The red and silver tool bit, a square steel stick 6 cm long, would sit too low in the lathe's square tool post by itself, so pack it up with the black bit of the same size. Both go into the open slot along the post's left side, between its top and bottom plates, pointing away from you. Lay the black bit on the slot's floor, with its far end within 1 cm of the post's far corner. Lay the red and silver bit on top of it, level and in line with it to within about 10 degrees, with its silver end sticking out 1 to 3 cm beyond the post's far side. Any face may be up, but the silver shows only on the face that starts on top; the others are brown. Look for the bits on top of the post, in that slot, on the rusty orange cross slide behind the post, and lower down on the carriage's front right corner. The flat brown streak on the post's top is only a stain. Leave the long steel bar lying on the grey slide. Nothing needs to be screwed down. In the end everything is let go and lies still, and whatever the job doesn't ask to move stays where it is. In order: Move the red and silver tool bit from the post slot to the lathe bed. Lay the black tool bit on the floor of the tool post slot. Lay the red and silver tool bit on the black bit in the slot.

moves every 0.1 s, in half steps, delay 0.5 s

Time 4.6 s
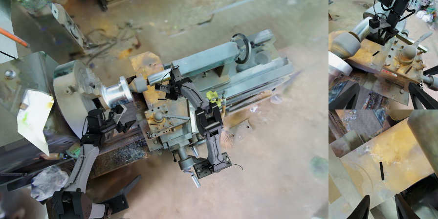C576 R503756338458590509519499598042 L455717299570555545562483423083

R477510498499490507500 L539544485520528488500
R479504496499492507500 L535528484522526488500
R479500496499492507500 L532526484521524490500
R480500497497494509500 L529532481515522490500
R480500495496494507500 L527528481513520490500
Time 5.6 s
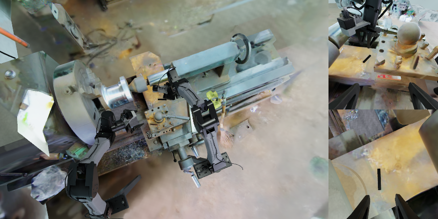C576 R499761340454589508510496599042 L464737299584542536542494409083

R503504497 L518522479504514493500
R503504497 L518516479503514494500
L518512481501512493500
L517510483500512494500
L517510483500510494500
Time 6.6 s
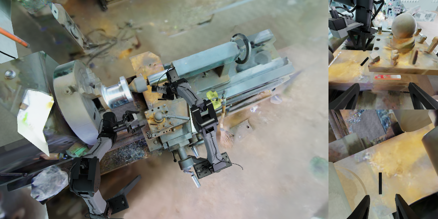C576 R497762340452588506509497600042 L466741298587538533536499407083

hold
hold
hold
R499508501 L503504503
R496518501499502499500 L506508506
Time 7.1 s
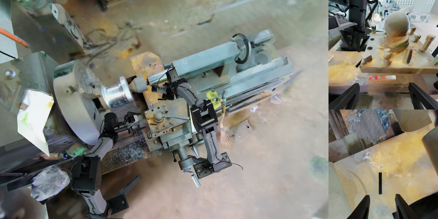C576 R497762340452588506509497600042 L468742296588536530532499405083

R489540500499502496487 L513514510499496501500
R484558499498502493487 L519518515499494501500
R484566502500504494494 L520516519499492501500
R487558507503506494500 L515514525500488503500
R493538516506506497500 L506508528500488503500
R497532517507506498500 L505504530500488503500
R500532514506506497500 L503504528500488503500
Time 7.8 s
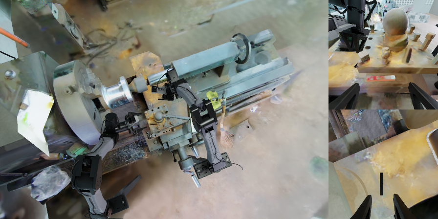C576 R497765338453588504508499600033 L469743296589536529531499405083

R502534510506506497500 L505504530501488504500
R503532506503506497500 L502500530503490503500
R504530501501506496500 L503500531503490503500
R504530499500506497500 L505500532503490503500
R506528497499504496500 L505496532503490503500
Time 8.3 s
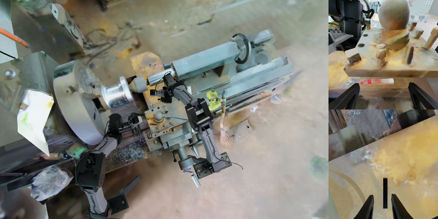C576 R495774338455589504507500600030 L472747296589536528531497405083

R507524496499504496500 L506494534504490501500
R507522496499504496500 L509496534504492501500
R506516497 L510498532503492503500
R506516497 L509500528500492503500
R506516497 L505502524500490503500
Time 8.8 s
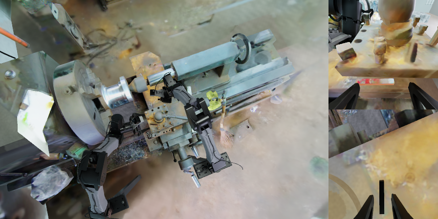C576 R494776339455589506508498600030 L474750296589537529532497405083

R506514497 L500502523497490503500
R503512497 L498502523497490503500
R501506499 L498502523497490503500
L498502523497490503500
L497502520497492503500
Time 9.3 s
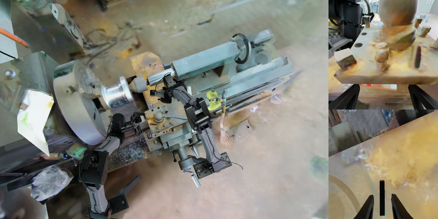C576 R495778339456589506509498600030 L476749297589536529531499405082

L497502514497494503500
L496502507
hold
hold
hold
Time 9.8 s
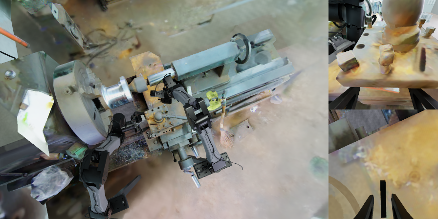C576 R495779338457590506510498599030 L476750299588536531533499406082

R503500500
R504502501 L499498499500504500500
R506508503 L499498499501510499500
R506512503 L499496499501514499500
R506516503 L500496497503518497506
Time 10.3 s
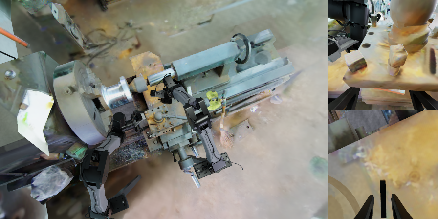C576 R495779338457590506510498599030 L475750300587537533536499407082

R506520503 L501500490501520496506
R506518503 L501502487501520496500
R504512504 L500504486500520494500
R501506504 L500502489500520494500
R503504506 L498500490501518493500
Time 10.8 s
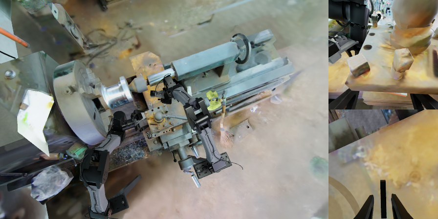C576 R495780338457590506510498599030 L476750302587538531534499406083

R503504506 L496500490501516493500
R503504506 L494498489501514493500
R503504506 L493498490500510494500
R503504506 L493498490501508496500
R501504504 L494498492501506496500
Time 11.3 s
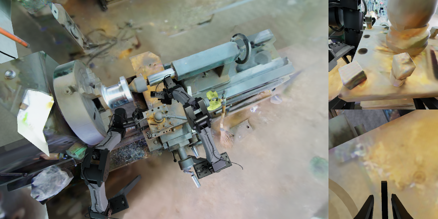C576 R495782338457590506510499599030 L478750301590538523526499403088

R500504503 L493498493501506496500
R500504503 L494498494501506496500
R500504503 L496498496
R501504501
R501504501
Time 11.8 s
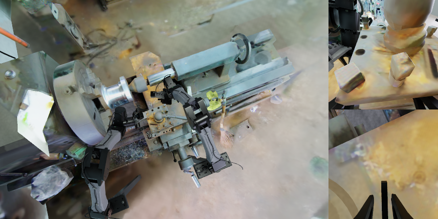C576 R495782338457590506510499599030 L478750301591537519521498402088

hold
R501504501
hold
hold
hold
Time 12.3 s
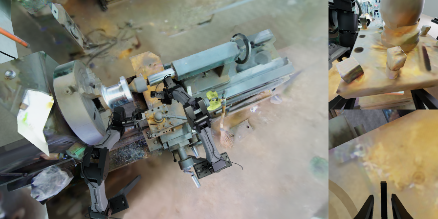C576 R495782338457590506510498599030 L477750300592535517519498402088

hold
hold
R503504500
R503504500500500497492 L497502500500498500495
R503504500500500497492 L494504500500498500495
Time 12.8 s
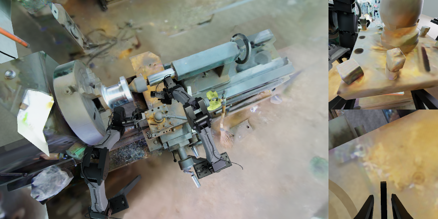C576 R495782338456590506510498600030 L477750300592535517519499402088

R503502500500502497473 L494504500500498500490
R504504499501502496477 L494504500500498500493
R506502497501502496492 L494504500
R506502497501502496492 L494504500
R506502497500502497492 L494504500
R506502497 L497504500
R506502497 L499504499500500500469
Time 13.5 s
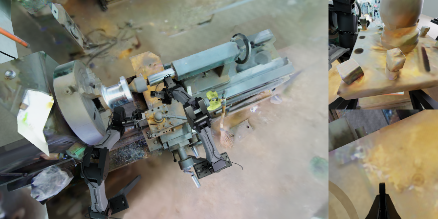C576 R494782338455589505509499600009 L477750300592535517519499402077

R506502497 L500504497500500500469
R506502497 L500506497497500500483
R506502497 L500504497497500500484
R504502499 L501504496497500500484
R506502497 L500504497
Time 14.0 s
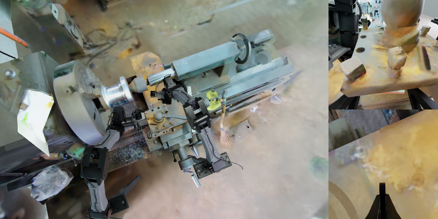C576 R494782338455589505509499600009 L476749300592535518519499402070

R506502497 L500504497
R507502498 L500504497
R507502498 L500504497
R504502499 L500504497
R504502499 L500504497
R506502497 L500504497
R507502498 L500504497
R506502497 L500504497
R504502499 L500504497
R504502499 L500504497
R506502497 L500504497
R507502498 L500504497
R507502498 L500504497
R504502499 L500504497
R504502499 L500504497
R504498499 L499502496
R504494499 L497500494
R503480500 L491496492
R501466501 L486492489
R501444501 L481484485500498503490
R501422504500500500492 L474476481499494504490
R503392511501500504492 L470470476496486510490
R503364514502500507492 L466464478496478516490
R496364516502498510492 L473464493497478517490
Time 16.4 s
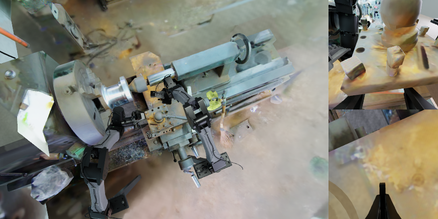C576 R494782338455589505509498600009 L476749300592534517519499402063

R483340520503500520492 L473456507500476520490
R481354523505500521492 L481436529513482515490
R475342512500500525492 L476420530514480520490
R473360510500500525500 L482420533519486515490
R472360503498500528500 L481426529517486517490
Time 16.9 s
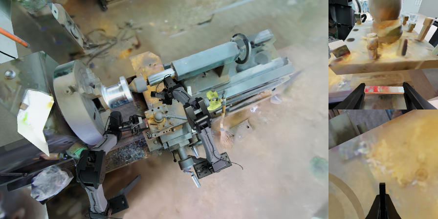C576 R497780336459591503510501600009 L472753291590539518523490403063

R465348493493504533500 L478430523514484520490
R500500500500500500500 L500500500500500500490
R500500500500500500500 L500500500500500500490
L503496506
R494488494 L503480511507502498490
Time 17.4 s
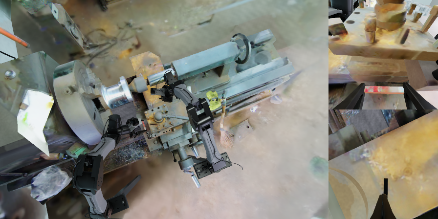C576 R496770338456590503510502600000 L469752290584548523532488406063

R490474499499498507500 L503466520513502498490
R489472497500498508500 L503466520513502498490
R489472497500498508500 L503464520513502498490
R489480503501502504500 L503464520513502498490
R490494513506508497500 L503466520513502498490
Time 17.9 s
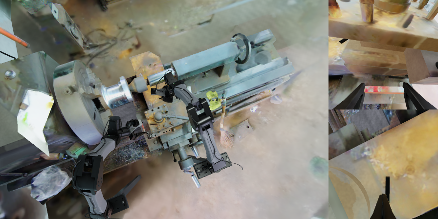C576 R497772337459591502511503599000 L467756287582552521535483408063

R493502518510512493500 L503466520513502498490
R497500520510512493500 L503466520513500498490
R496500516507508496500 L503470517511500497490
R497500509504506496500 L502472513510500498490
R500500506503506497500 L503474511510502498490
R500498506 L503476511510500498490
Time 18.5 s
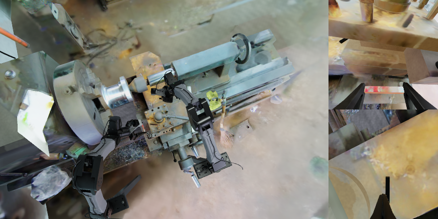C576 R497772338459591503512503599000 L467756288582552521535483408063

R499498504 L503484508507500498490
L501494504
hold
hold
hold
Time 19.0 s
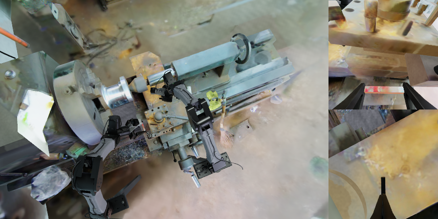C576 R497772339460592506515499599000 L468754289583551523535486407063

R500496503 L500504497
R499496501 L500506497
R499496501 L500506497
R499496501 L499506496
R499496501 L499506496
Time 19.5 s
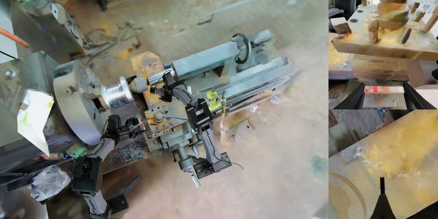C576 R497772340462592508517499599000 L468752290583550524534488407063

R499496501 L499506496
R499496501 L497518486496496504490
L488540466493490513490
R499496501 L484550456495488517490
L483538472496488516490
L489518495502490513490
L494504509504492510490
L496502507503494508490
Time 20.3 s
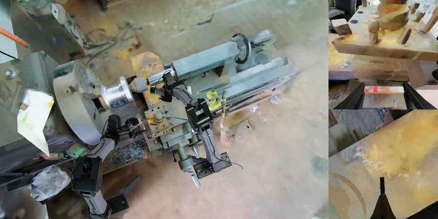C576 R497772340462592508517499599000 L468753289583551524535488407063

L496504501502496507490
L497504500502496507490
L497504500500496506490
hold
hold
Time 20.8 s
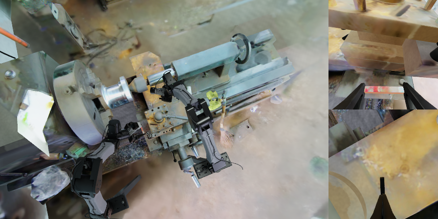C576 R497772340462592508517499599000 L465757285580555526539487409063

hold
hold
R500498500500498500514 L499502496501500501490
R499498501500498500507 L498502493503498503490
R500500500500498500514 L494506486506494508490
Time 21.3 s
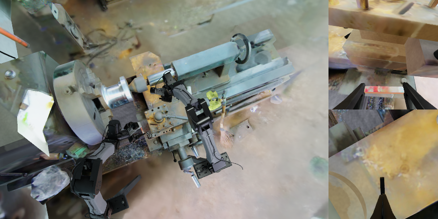C576 R497772340462592508517499599000 L465758285577557528541489409063

R499502501500500500508 L493508482509492511490
R500506500500500500520 L490514473509490511490
R501508501500500500513 L490518468511490511490
R501518501500500500507 L491524461511492505490
R503528500 L495526459510496501490
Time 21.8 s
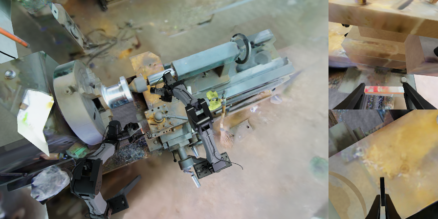C576 R497772340462592508517499599009 L464759284576558529542490410063

R503538500 L499530460511502497490
R506548497 L502534460513506496490
R510554493 L505550455511514494490
R511558489 L506570445506520494490
R512558484493500496500 L510580438503528491490
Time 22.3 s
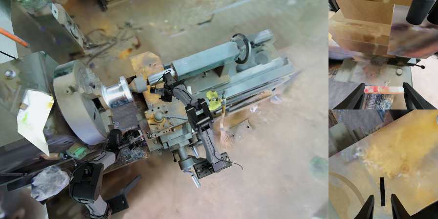C576 R497772340461592508517498599029 L463764273571562533547494412063

R514558483493500496500 L513576435503530491490
R515558481491500494500 L519566446504534493490
R515556481491500494500 L525562454503536494490
R514554483491500494500 L531554474501538496490
R514554483491500494500 L537548488500536497490
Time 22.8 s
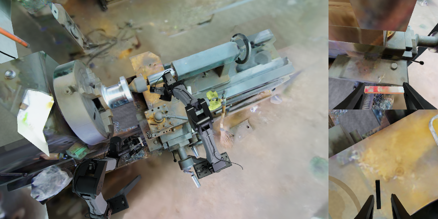C576 R496772342460591512517495598029 L463772265573560533542498409063

R514550483491500494500 L536546482494534500490
R511532486493500496500 L531548468487530502490
R506510497 L522552460482524502490
R500496503 L516550460479522502490
R499494504 L514548463480520500490
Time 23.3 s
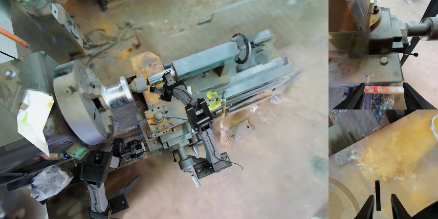C576 R496774342460591511517495598029 L466780261578558524529502404063

R499494504 L512544464480518500490
R500494503 L514544463480516500490
R499494504 L514546460479516499490
R497494503 L509542462479514499490
R499494504 L504540462480512497490
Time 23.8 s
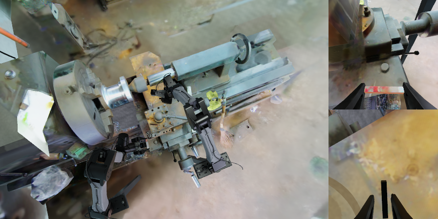C576 R497780339462592507517499599029 L472782264578560516515507401063

R500494503 L502534460482510496490
R500496503 L501534462482508496490
R500496503 L502534463482508496490
R497496503 L502532463482508496490
R497496503 L501528467483506497490
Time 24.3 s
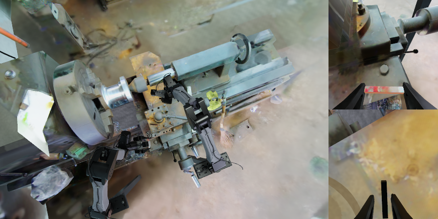C576 R497780339462592507517499599029 L474784264578562512511506401063

R499496504 L500516475489504497490
R500496503 L500506489494502497490
hold
hold
hold
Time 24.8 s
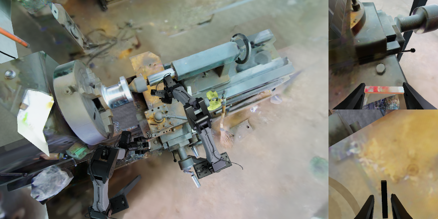C576 R497780339462592507516499599029 L474787262579561507508502400063

hold
hold
R501500501 L501506501
R504500501 L503510503
R507504501 L507520504
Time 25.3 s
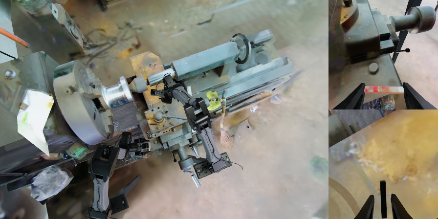C576 R497780339462592508516499599029 L474788259580560504506498400063

R510508501 L511522505
R511508500 L513518507
R511514500 L514512508
R511518500 L514510514507498501490
R511520500 L513510518507498501490
R511522500 L512510517507496501490
R511526500 L509510517507496501490
R511528497 L507508515507496501490
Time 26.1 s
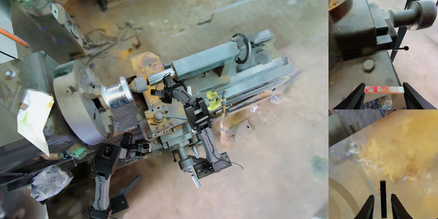C576 R497780339462592508516498599029 L475793258579561501506495400063

R511530497 L507508515507496501490
R513530496 L506508511506496503490
R514530494 L504506510504496504490
R513530493 L503506508501496504490
R513530493 L503506508501496504490
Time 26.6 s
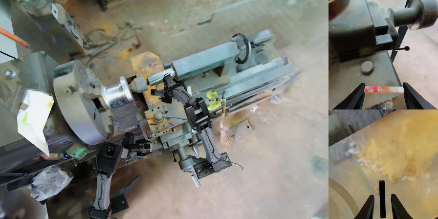C576 R497780340461592509516497599029 L477795258580560501505496400063

R513530493 L503506508503496506490
R513526493 L502506507503496506490
R508518491 L500506506501496504490
R504508493 L496506504
R503510491 L496506501
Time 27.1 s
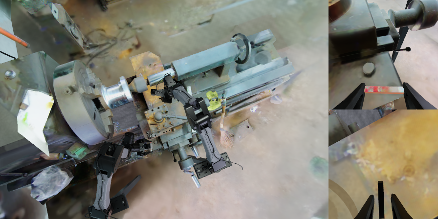C576 R497780340461592509516497599029 L477795259581559502505496400063

R503508491 L496506501
R503508491 L496506501
R503508491 L494506500
R503508491 L496506499
R503508491 L496506499
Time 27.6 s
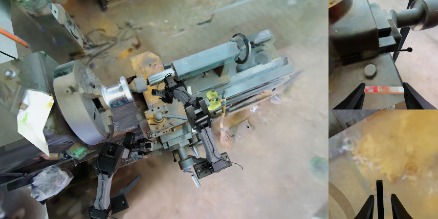C576 R498782340461592509517498599029 L478795260580560503506497400063

R503508491 L496504499
R503508491 L496504499
R503508491 L496504499
R503508491 L496504499
R503508491 L496504499
R503508491 L497502497
R503508491 L497502497
R503508491 L497502497
R503508491 L497502497
R503508491
R503508491 L500502497
R503508491 L500502497
R503508491
R503508491
R503506491500500497495 L499502499500500500519
R503504491500500497495 L499502499500500500519
R503504494500500497472 L499502499501500501515
R503504497499500496475
R503504500501500496491
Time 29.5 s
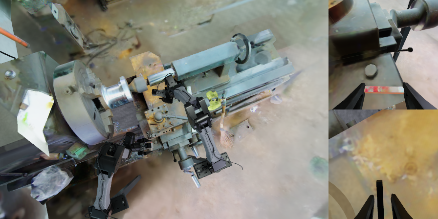C576 R498782340460591508517498599029 L478795260580560504506498400063

R503502500501500496492
R504504499500500494492
R503504500 L499496496
R503502500 L496494496
R503502500 L491488497
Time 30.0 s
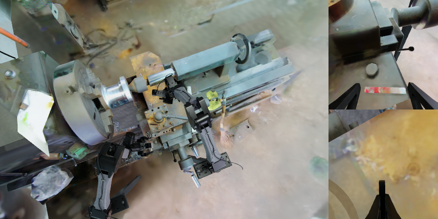C576 R498782339459591507516499599009 L478795260579561505507499400080

R504502501 L490484496
R503502503 L490478496
R504502504 L489474497
R503502503 L487470499
R504502504 L490470502
R503502503 L494472503
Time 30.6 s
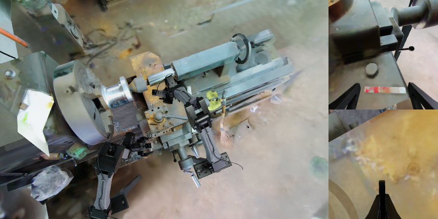C576 R498782339459591507516499599009 L478795260579561505506500400080

R504502504 L497472503
R504502504 L499472504
R504502504 L500472503
R503502503 L499472504
R503502503 L501474504
